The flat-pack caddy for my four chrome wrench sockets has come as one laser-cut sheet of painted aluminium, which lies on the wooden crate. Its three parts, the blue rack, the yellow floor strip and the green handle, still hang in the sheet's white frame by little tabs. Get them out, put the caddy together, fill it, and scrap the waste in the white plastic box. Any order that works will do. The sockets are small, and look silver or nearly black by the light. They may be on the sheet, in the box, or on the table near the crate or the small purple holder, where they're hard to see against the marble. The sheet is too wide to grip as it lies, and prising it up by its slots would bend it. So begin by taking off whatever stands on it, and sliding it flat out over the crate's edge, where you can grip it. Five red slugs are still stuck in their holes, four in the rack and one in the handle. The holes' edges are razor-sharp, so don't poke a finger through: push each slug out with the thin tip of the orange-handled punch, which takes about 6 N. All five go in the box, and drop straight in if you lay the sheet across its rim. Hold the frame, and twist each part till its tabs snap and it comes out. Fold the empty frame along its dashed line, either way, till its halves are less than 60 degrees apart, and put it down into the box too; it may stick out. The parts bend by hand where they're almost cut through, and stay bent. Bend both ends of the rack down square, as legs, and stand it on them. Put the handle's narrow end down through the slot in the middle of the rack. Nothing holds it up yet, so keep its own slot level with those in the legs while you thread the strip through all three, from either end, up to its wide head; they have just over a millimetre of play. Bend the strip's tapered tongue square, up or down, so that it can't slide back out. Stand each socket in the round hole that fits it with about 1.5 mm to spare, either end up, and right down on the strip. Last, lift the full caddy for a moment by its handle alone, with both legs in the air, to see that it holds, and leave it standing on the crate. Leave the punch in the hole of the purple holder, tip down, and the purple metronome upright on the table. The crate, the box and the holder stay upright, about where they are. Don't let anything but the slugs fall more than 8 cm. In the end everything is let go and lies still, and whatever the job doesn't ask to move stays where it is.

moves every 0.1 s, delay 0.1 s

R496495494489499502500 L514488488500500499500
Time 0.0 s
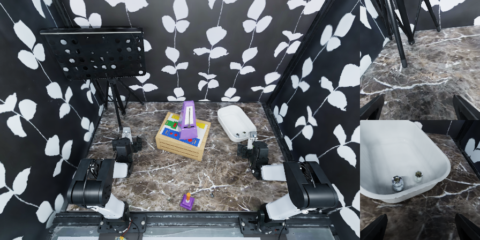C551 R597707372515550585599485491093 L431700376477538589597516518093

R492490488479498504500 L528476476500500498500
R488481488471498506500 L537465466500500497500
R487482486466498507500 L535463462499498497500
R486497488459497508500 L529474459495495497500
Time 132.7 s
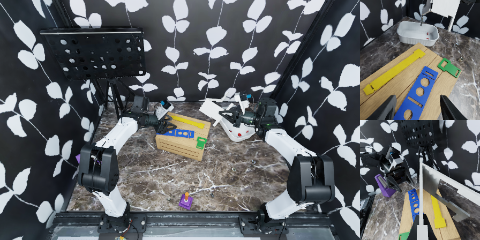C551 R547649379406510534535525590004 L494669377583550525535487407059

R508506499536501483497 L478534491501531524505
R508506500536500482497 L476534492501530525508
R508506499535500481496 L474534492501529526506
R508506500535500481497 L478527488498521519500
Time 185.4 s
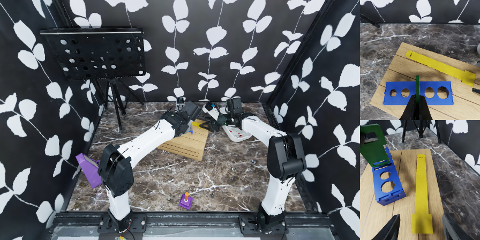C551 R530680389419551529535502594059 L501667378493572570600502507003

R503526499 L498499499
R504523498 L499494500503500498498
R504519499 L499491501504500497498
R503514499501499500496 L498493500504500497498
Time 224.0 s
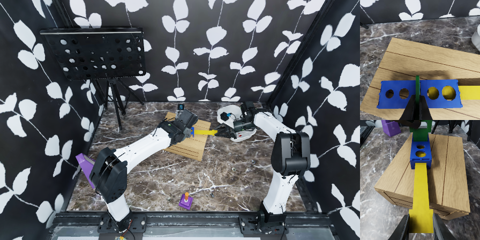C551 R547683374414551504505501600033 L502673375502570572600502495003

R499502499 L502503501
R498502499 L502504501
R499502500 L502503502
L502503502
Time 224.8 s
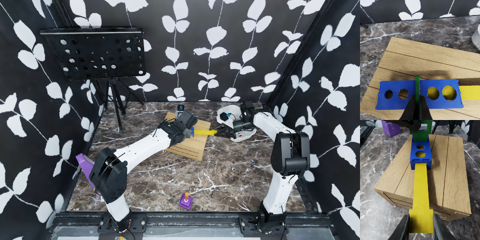C551 R546683374414551504505501600033 L502674375502569572600502495003

R496502500 L503503501
R494502500 L503503501
R492501500 L502502501
R491501500 L502501501
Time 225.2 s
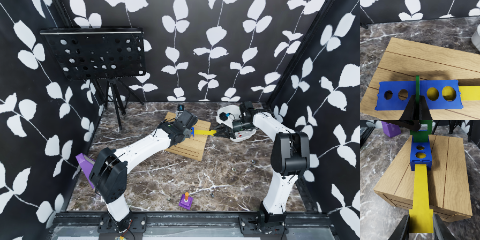C551 R546683374414551504505501600033 L502674375503569572600501495003

R491501500 L502500501
R491501500 L502499500
R491501501 L502498500
R491501500 L502497500
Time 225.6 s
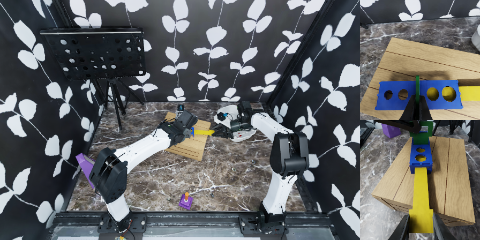C551 R543683375414551503505501600033 L502674375502569572600501495003

R491501500 L502497501
R490502500 L503497501
R490502500 L503497501
R490502500500500500490 L503497500
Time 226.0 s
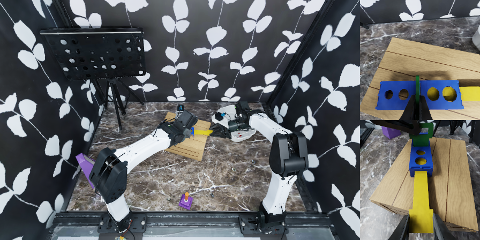C551 R541683375414551503505502600033 L502674375502569572600502496003

R490502500 L503497500
R490502500 L503497500
R490502500 L502497501
R491502500 L502497501
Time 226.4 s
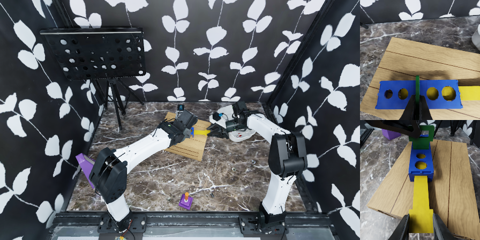C551 R537683375414551503504501600033 L502674375502570572600502495004

R493502501 L502498502
R493502501 L503499502
R493502501 L502499502
R493502501 L502499502
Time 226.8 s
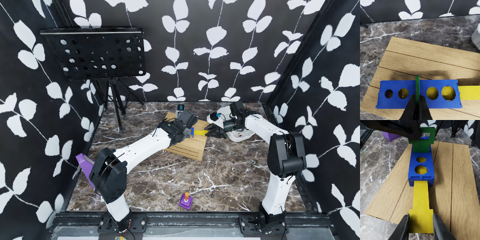C551 R535684375414550503504501600033 L502674375502570571600502495004

R496502501 L502499503
R498502501 L502499503
R500502501 L502499502
R500502501 L502499502
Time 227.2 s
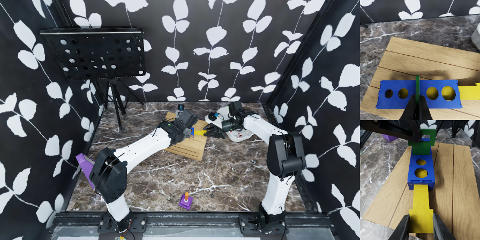C551 R533684375414550503504501600033 L502674375502570571600502495004

R501502501 L502499502
R501502501 L501499502
R501502501 L501499502
R501502501 L501499502
R501502501 L502499502
R501502501 L502499502
L501499501
L501499501
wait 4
R498501500500501500490 L500497501500501500498
R496501499 L499495501
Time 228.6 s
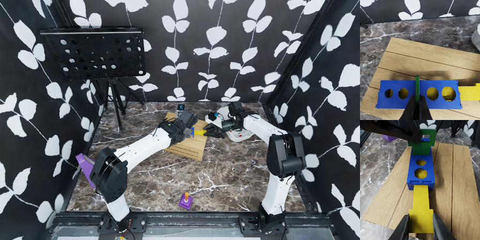C551 R533684375414551503505501600033 L503674375502570571600502495004

R493500499500502501490 L499495500
R492500499 L500495499
R490500499 L501496499
R490500499 L501496499
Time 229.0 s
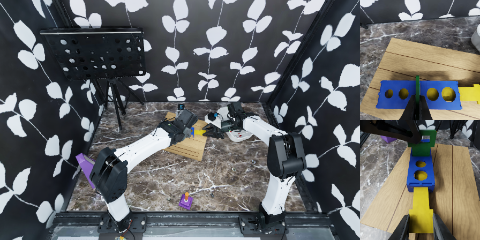C551 R532684375413550505506501600033 L503673375503570572600501495004

R491500499 L501496498
R492500499 L500496499
R494500499 L500497499
R496501499 L499497499
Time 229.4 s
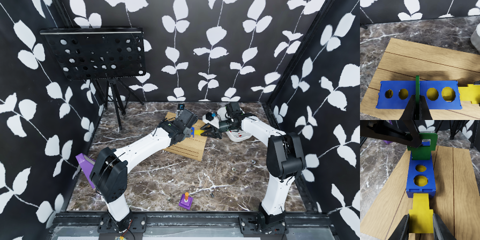C551 R529684375413549505506501600033 L503673375503570571600501494004

R497501499 L499498499
R498501499
R498501499 L499499499
R498501499 L499500499
